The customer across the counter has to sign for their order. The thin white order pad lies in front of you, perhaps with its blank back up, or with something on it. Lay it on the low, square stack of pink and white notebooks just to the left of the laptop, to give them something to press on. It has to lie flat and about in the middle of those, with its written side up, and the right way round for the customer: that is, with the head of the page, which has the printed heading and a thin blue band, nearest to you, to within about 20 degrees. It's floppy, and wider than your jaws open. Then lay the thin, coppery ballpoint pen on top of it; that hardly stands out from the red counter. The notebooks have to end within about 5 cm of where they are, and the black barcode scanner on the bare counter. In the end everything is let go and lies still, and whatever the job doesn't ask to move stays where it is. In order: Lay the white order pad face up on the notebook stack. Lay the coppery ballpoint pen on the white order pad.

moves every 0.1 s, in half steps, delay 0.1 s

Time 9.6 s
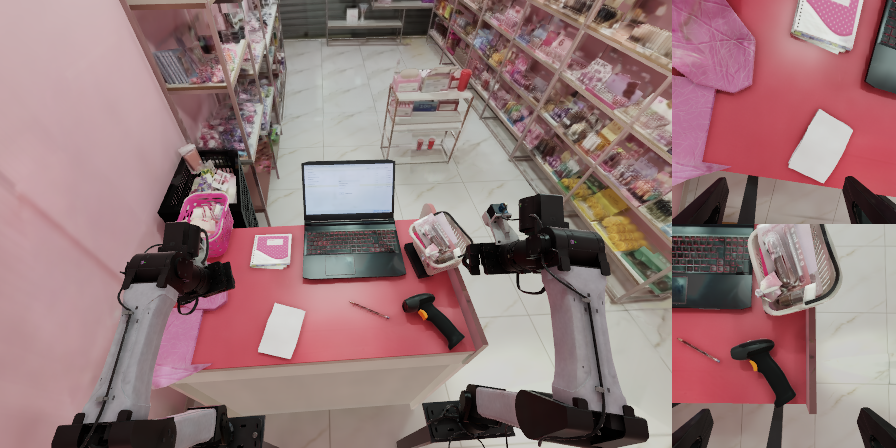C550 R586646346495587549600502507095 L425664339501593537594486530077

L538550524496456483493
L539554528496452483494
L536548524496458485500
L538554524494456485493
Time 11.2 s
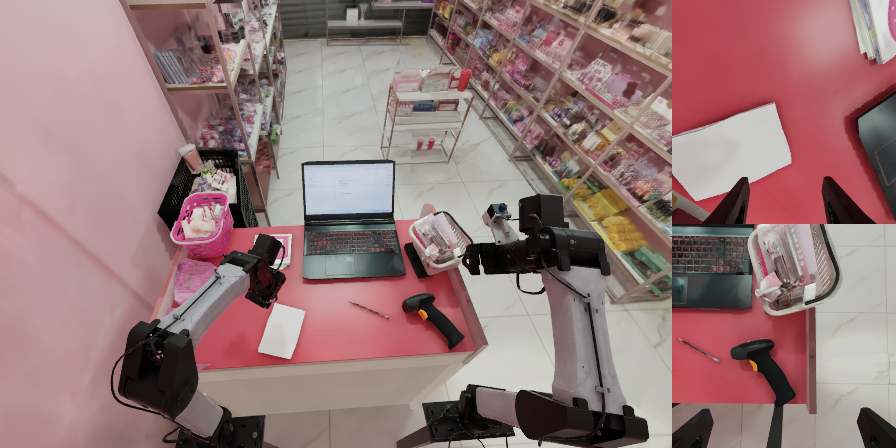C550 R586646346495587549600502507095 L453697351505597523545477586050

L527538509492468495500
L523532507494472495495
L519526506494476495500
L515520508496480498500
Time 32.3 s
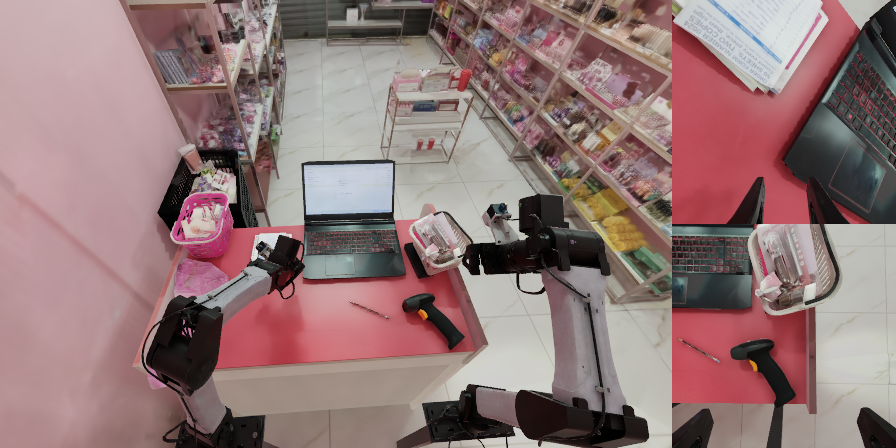C550 R586646346495587549600502507095 L463702376503583556573460555030

L547500477485556527500
L547498477485556525500
L549496479485558525500
L549498479487558523500
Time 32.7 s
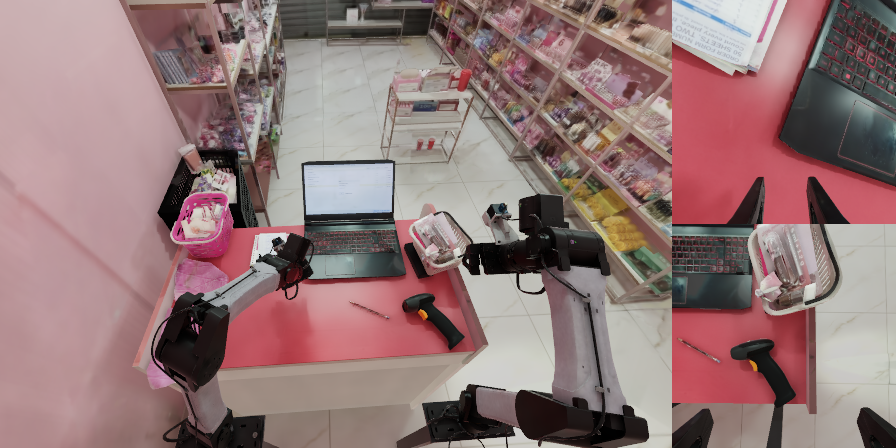C550 R586646346495587549600502507095 L469703373505587549589473537030

L547498477487558523500
L547500475488558521500
L549498477488558521500
L549496477488560519500
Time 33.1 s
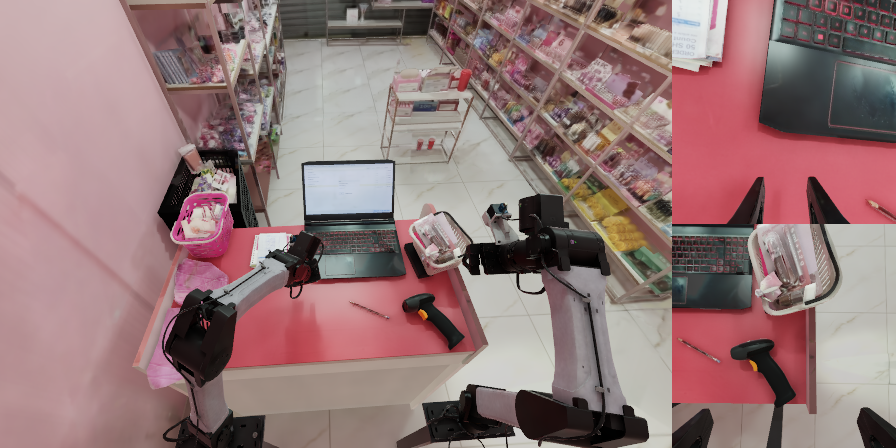C550 R586646346495587549600502507095 L476703370508590542598485514030

L547496477488560517500
L547498475488560517500
L547498475488560515500
L549498473489562513500
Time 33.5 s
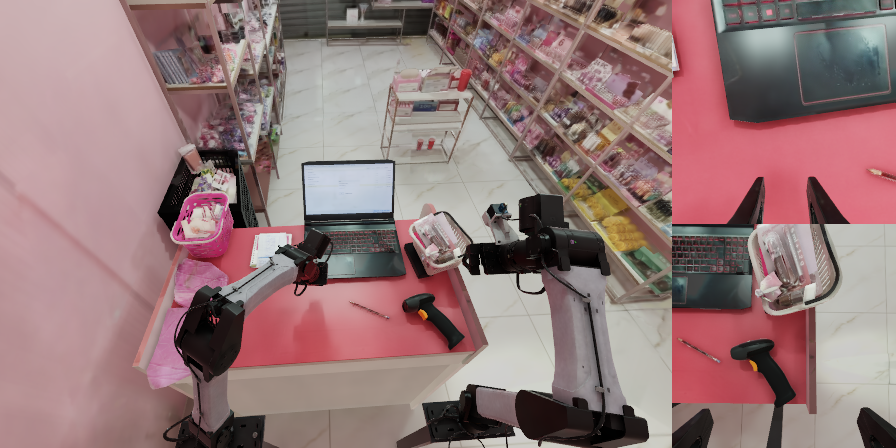C550 R586646346495587549600502507095 L483703368510593535599494488030

L549498473489562513500
L547496473489562511500
L549496473489562511500
L547496473489562509500
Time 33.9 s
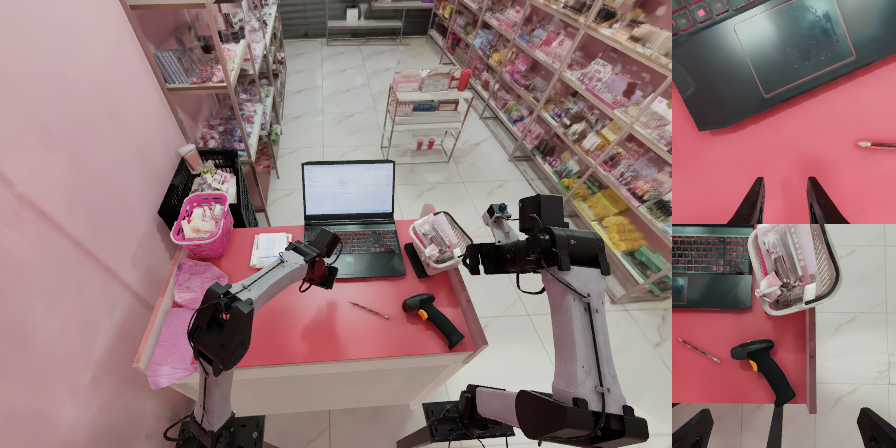C550 R586646346495587549600502507095 L490703366513595528592499461030

L547498471491562507500
L545498471491562507500
L547498471491564505500
L549496471492564503500
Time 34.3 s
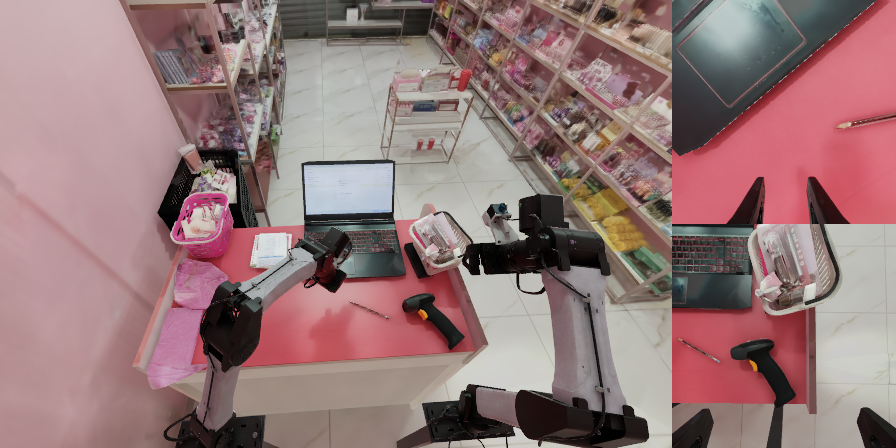C550 R586646346495587549600502507095 L496703363515597521578501438030

L549496471490564503500
L546494469490560501500
L541494472492554499500
L534496469492548499500
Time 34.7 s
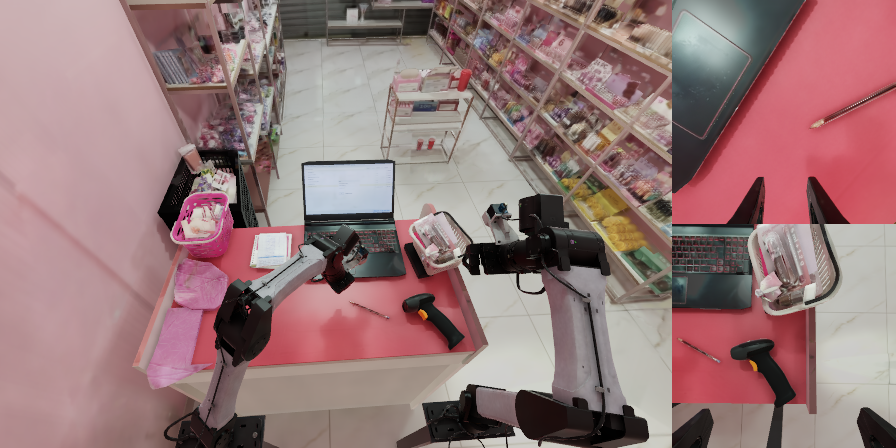C550 R586646346495587549600502507095 L502703362517597515561501420030

L523496476492534499500
L522496480494530497500
L522496480494528497500
L524494481494528495500
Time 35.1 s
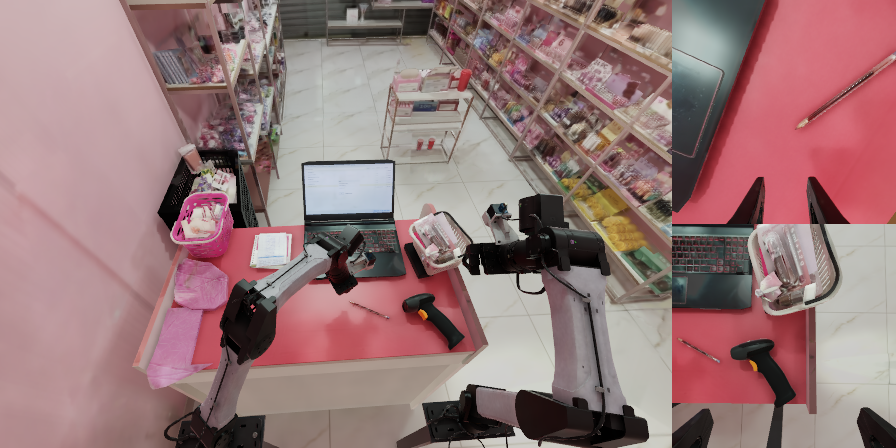C550 R586646346495587549600502507095 L506703359519598510545500411030

L528494481494530495500
L526494481492528495500
L522496484492522495500
L516496484492516495500
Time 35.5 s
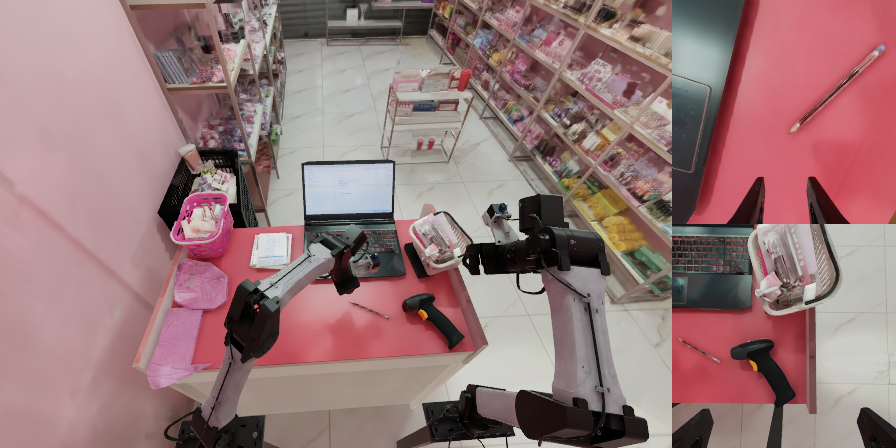C550 R586646346495587549600502507095 L508702359520598507535500406030

L510496485494510495500
L509496487494508495500
L509496487494506495500
L509496487494506495500
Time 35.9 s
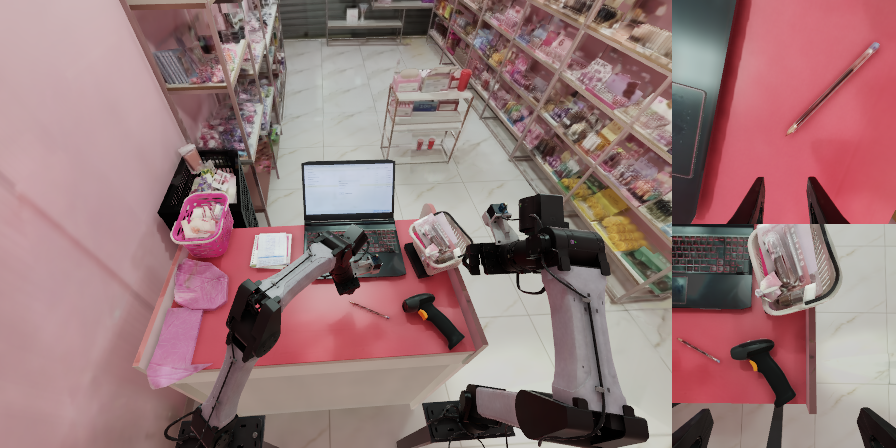C550 R586646346495587549600502507095 L509703358520598506532499405030

L509496489496506496500
L507496493
L504496496
L502496500
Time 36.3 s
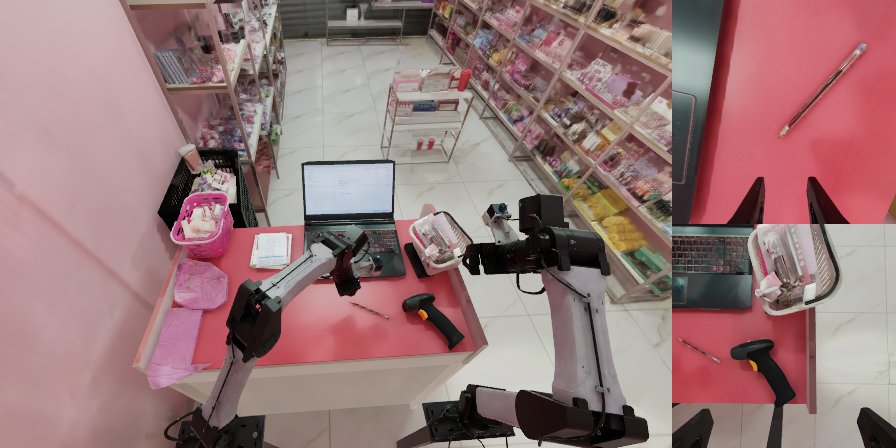C550 R586646346495587549600502507095 L510703357522598503529497404030

hold
L500496502
hold
hold
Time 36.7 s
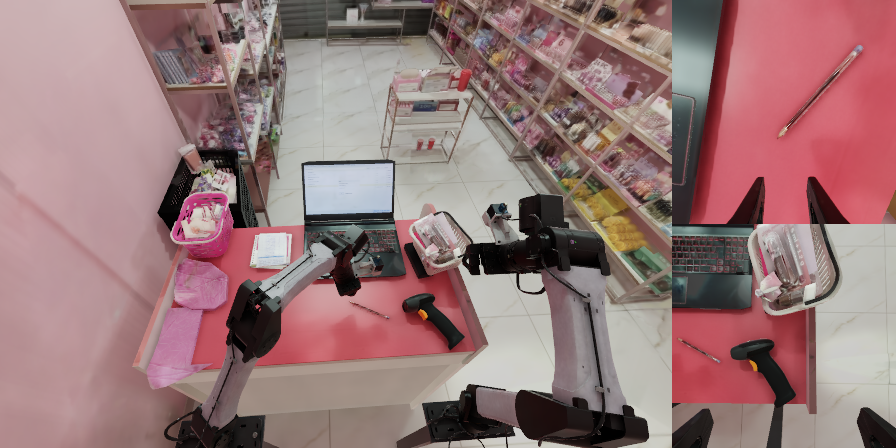C550 R586646346495587549600502507095 L510702356522597503529496404030

hold
L513500495500516500500
L525500491500532500500
L536508486498546498500
L537520478496552498500
L529534475494556497500
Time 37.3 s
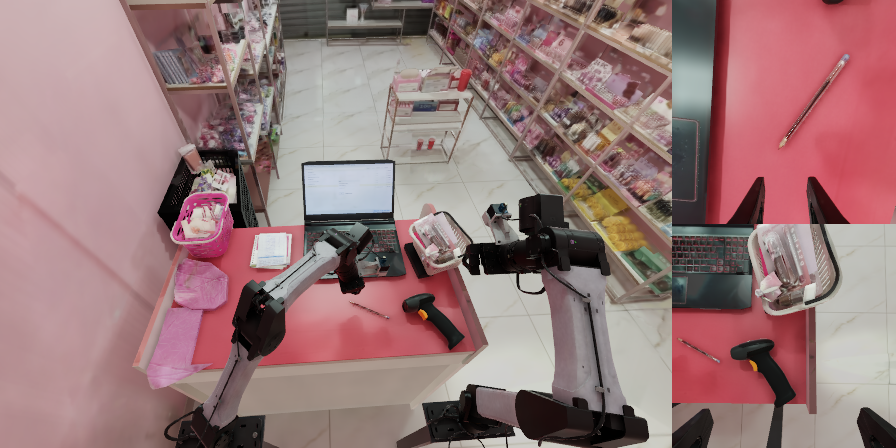C550 R586646346495587549600502507095 L514701357524597501515498401030

L525540477494558497500
L524538481497556494500
L522534480497550494500
L520528482499544494500
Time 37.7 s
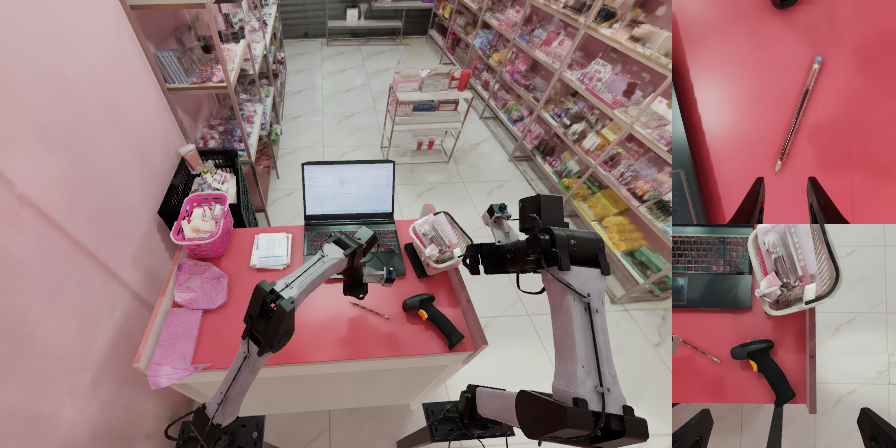C550 R586646346495587549600502507095 L519706355526596493489496401030

L520522486499536492500
L516520486499532494500
L513520487497528494500
L513520489497526494500
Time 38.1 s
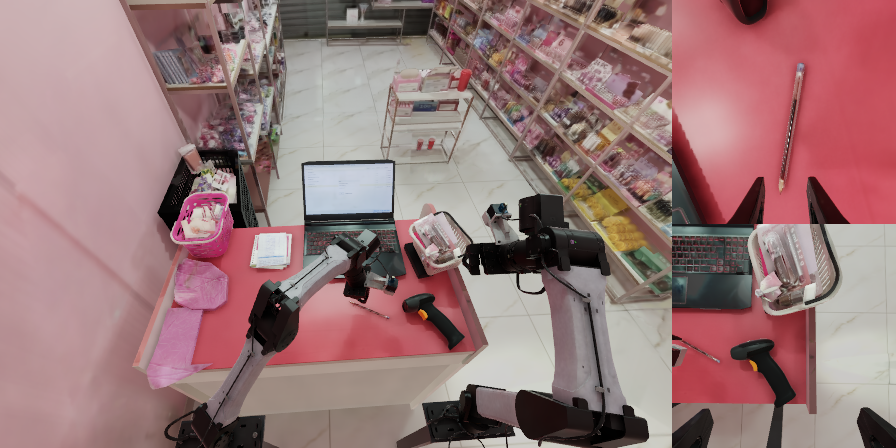C550 R586646346495587549600502507095 L521709353528596489471498404030

L511520487496522496500
L509520487496520496500
L507514487496514498500
L505510490496510498500
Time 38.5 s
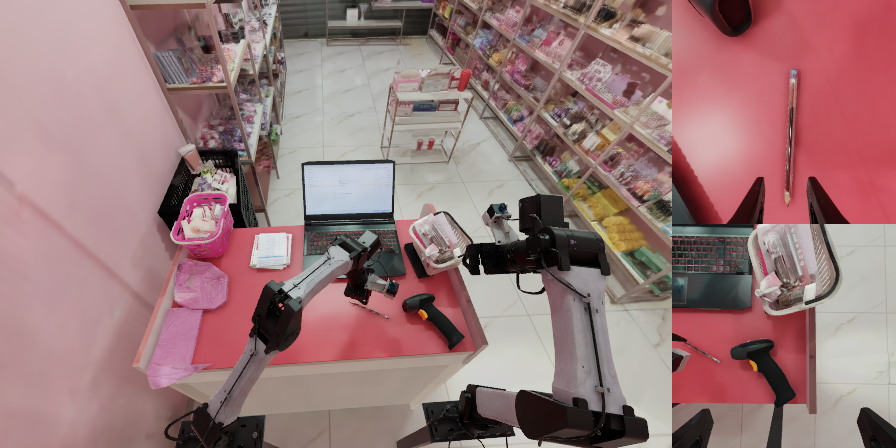C550 R586646346495587549600502507095 L522710353529595487463499407030

L503508492496506500500
L501508492
L501510492
L499512490494502501500
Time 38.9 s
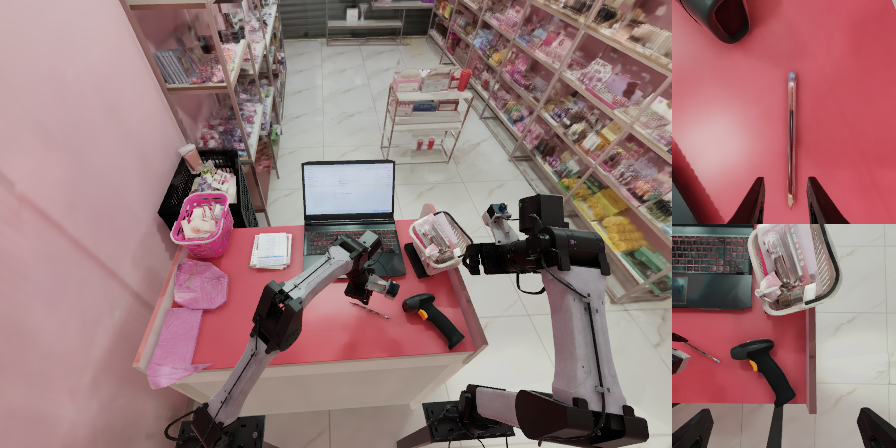C550 R586646346495587549600502507095 L523710353529595487459500409030

L499510492
L501506494
hold
hold
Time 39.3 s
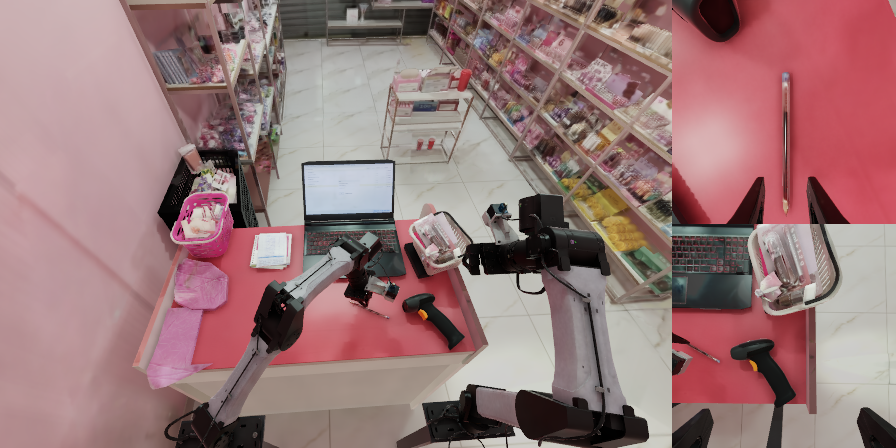C550 R586646346495587549600502507095 L523712352528595484458497409030

hold
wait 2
L502522496
L505540494500502500500
L507552491
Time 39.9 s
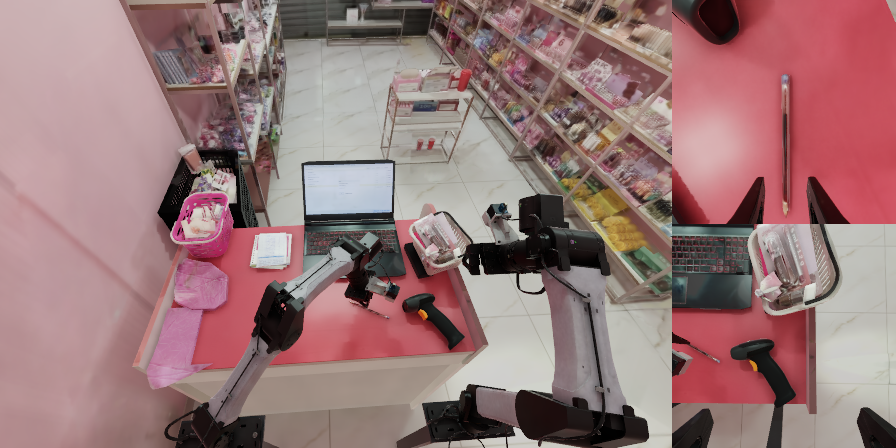C550 R586646346495587549600502507095 L523713351528594484458497409030

L508544497
L508538503
L504528504
L502526504
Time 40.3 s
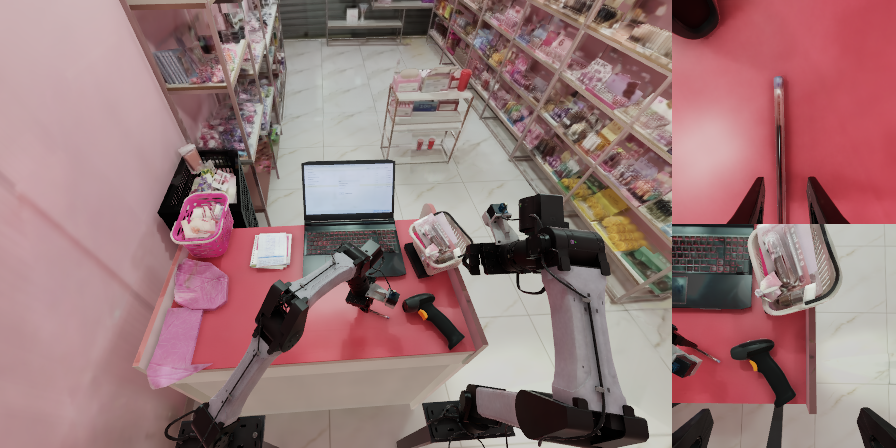C550 R586646346495587549600502507095 L524719350528594483457496410030

L500522504
L500522502
L498524500
L496526500
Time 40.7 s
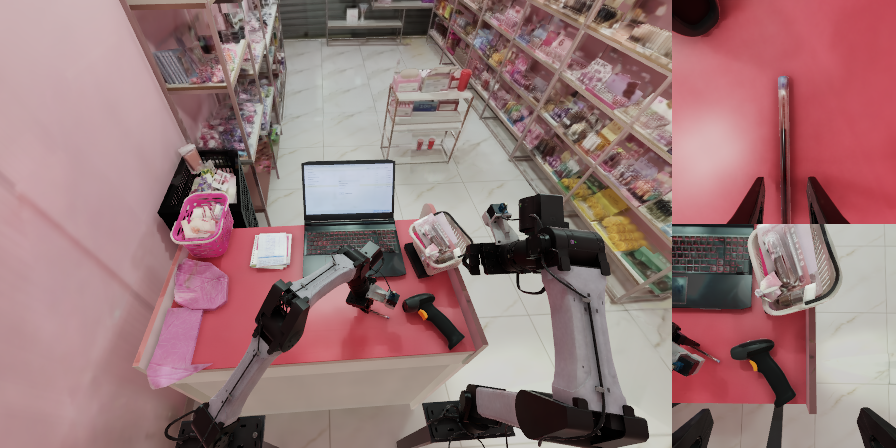C550 R586646346495587549600502507095 L524721351529594484457498410030

L496526500
L496528500
L496530498
L496526498
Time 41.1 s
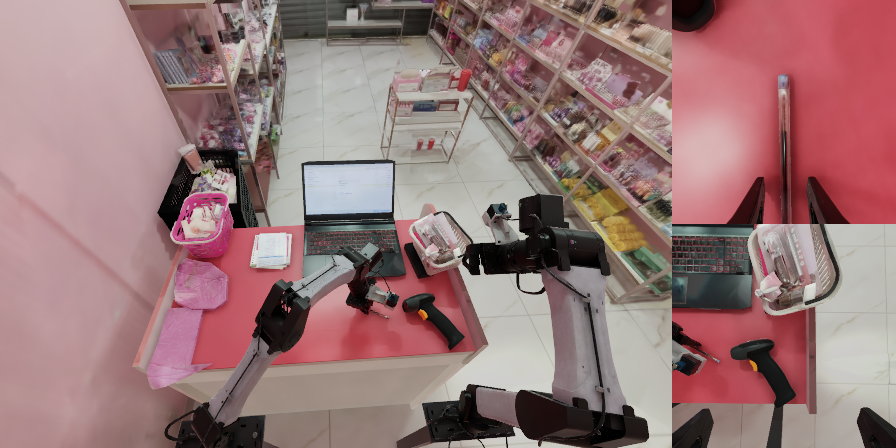C550 R586646346495587549600502507095 L524723351529594484457498410030

L496520498
L494518497
L494520497
L494520495
L494518495
L492520495
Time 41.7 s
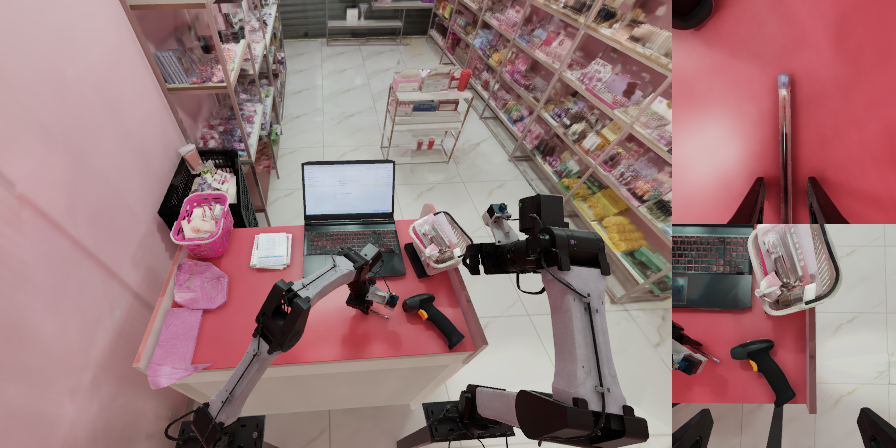C550 R586646346495587549600502507095 L525723351529594484457498410030

L492518495
L492518497
L492518497
L492518497
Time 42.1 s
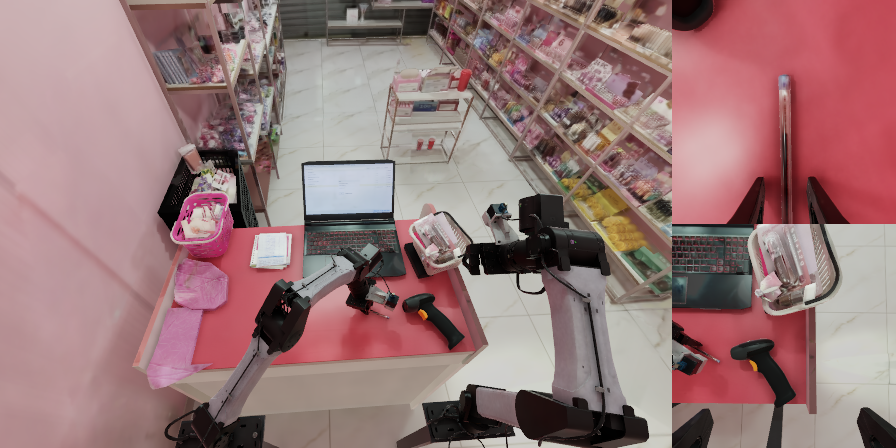C550 R586646346495587549600502507095 L525723351530594484457498410030

L492518495
L492518495
L492512497498500504489
L492504497498500504489
L492504495498500504474
L491504493497500506480
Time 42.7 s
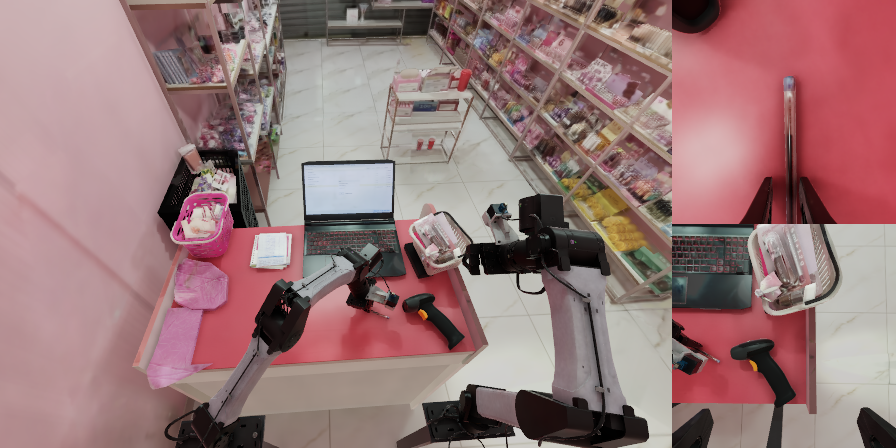C550 R586646346495587549600502507095 L525723351531594485457500410013

L491504493497500506494
L490504495497500506495
L491504493497500506495
L491504493
L490492495
L490482495
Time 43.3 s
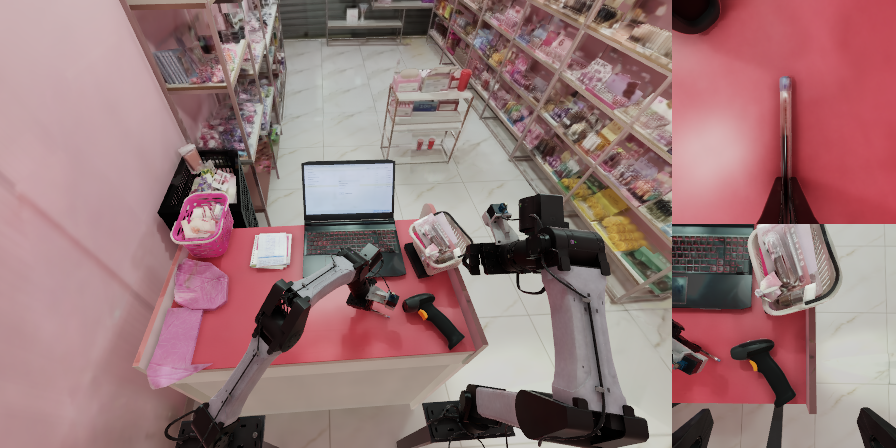C550 R586646346495587549600502507095 L525723351531594485457500410006

L486450498
L487420509
L490406517
L490410519506500497495
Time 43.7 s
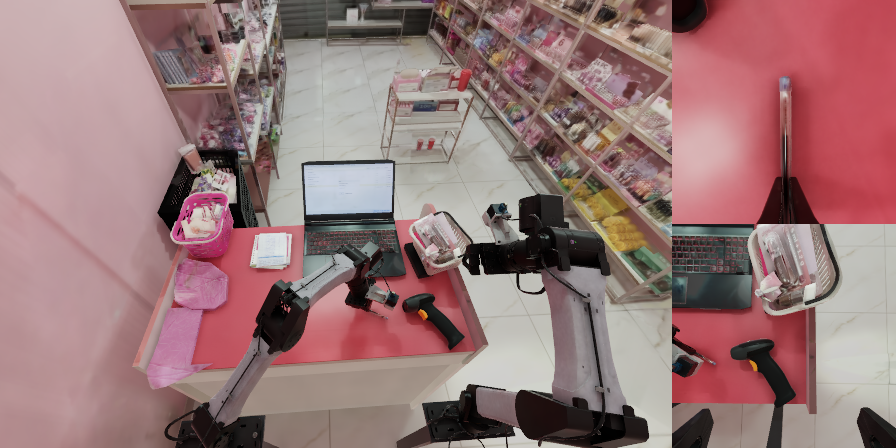C550 R586646346495587549600502507095 L524718350527594482457495410006

L487442511
L485468508
L489478511
L496478518504498496495
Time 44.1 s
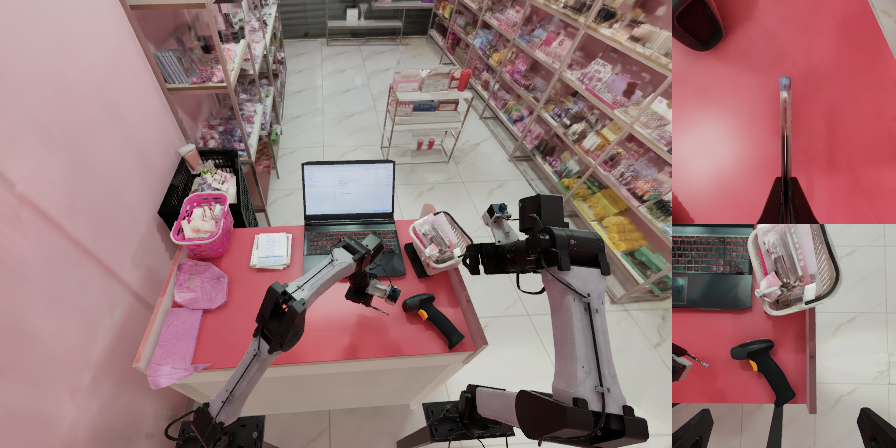C550 R586646346495587549600502507095 L523712349527594481456494411006

L498478522507498495495
L500478522507498495495
L500480520507498495495
L500484514506498497495
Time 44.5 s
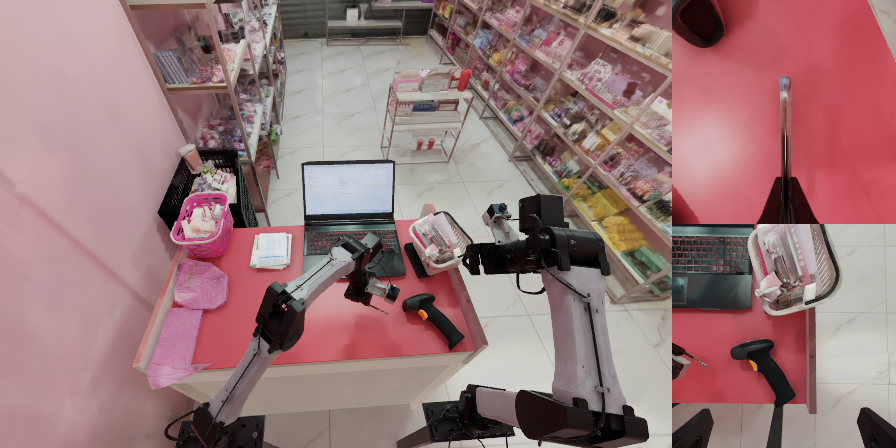C550 R586646346495587549600502507095 L522711350527594481456495410006

L503490506
L504492502
L504490502
L504492502
